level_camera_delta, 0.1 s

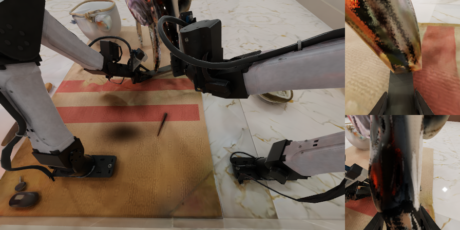R 23 252 376, -26 32 91, 96 -4 29, 46. L -126 415 471, 80 47 36, 37 8 -93, 35. Camera 454, -1 88 48, 100 1 0

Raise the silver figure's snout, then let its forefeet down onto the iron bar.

R498500497499499502454 L497509497493497502465
